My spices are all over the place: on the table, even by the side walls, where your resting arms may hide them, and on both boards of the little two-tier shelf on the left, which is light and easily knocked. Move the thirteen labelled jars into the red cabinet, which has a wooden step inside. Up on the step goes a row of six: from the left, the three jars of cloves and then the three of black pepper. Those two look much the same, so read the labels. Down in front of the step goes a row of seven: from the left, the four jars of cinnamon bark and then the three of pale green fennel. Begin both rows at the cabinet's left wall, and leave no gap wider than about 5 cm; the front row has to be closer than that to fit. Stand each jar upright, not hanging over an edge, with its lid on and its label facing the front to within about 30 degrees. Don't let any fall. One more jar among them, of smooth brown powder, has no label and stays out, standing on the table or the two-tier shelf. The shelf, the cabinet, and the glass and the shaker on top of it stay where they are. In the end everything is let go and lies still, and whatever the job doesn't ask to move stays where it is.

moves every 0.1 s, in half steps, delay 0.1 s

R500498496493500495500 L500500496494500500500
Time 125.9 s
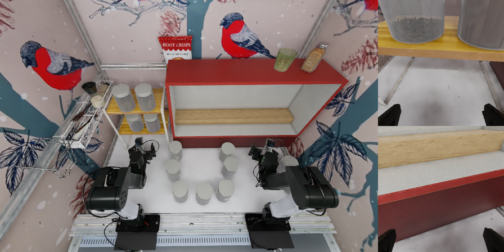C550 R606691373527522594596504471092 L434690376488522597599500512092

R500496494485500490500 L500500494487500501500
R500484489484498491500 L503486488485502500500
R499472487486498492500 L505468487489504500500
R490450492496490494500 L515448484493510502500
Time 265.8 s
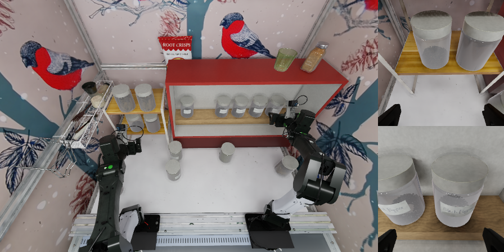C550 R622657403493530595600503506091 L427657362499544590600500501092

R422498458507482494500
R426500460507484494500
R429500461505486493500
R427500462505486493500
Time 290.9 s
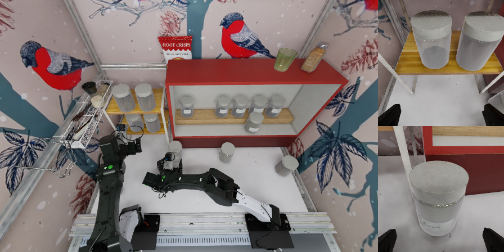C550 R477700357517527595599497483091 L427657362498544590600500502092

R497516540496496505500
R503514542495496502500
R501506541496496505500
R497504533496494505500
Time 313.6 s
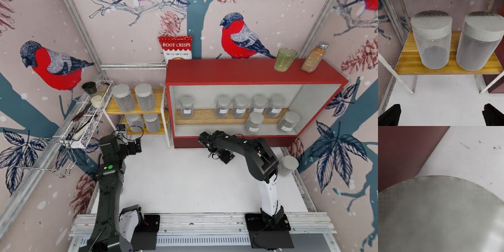C550 R558708369555579528551495414091 L427657362498544590600500502092

R499482519509502506500
R495480517508502507500
R497480518508502507500
R498482516508502507494
R498482516509502506494
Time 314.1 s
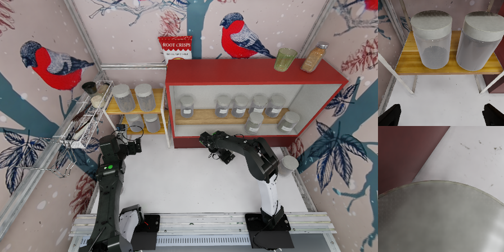C550 R558708369555579528551495414090 L427657362498544590600500502092

R498482516508502507488
R498482516508502507488
R499482514507502505488
R497482512507502505488
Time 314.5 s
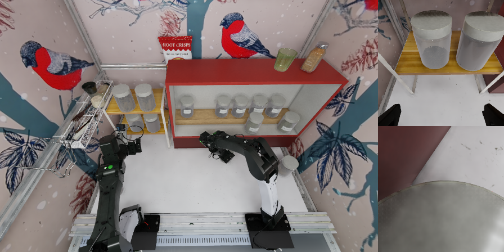C550 R558707370555579528551496414081 L427657362498544590600500502092

R494484509507500505494
R496488505505500504494
R501478503501500503494
R505468498498500499504
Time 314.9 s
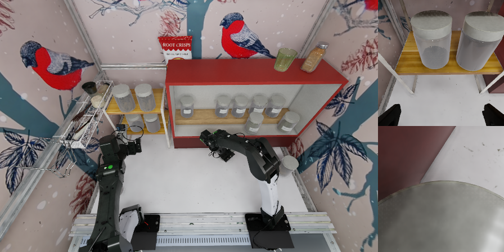C550 R558705371553579531551500414081 L427657362498544590600500502092

R505462493
R501456487
R501470486495500496500
R504486484493500495500
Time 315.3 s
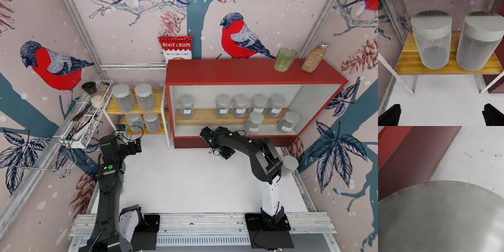C550 R558699372552579532550502414081 L427657362498544590600500502092

R506498485493500495500
R505504487493500495500
R504504491
R504504491
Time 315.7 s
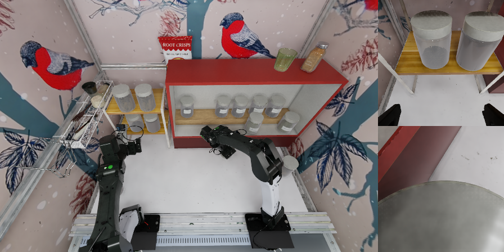C550 R558698372553579531550500414081 L427657362498544590600500502092

R501504492
R500504494
R500504496
R499504497
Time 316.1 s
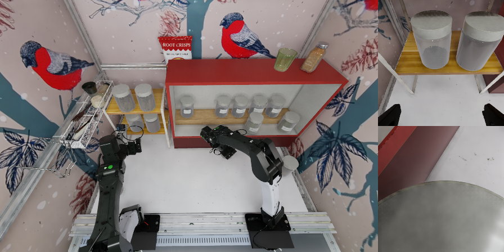C550 R559698371554579529550498414081 L427657362498544590600500502092

R498504499
R498504499
R498504499
R498504499
R498504499
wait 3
R505488509502482501500
R509472514502466501500
R517466516503452503500
